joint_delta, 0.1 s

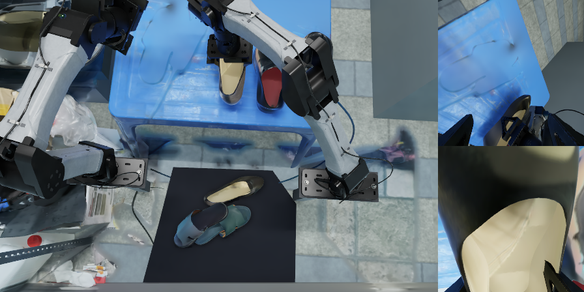R joints 46 137 123 -84 2 46, 306 -7 557, -7 -12 -99, 0 -99 12, 69. L joints -13 74 68 -48 5 -74, 329 221 712, 56 -21 -80, 68 -44 58, 83. Camera -104 4 1455, 20 1 -98, 6 -100 0

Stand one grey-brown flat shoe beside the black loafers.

R500527470523497499459 L500500500500500500501
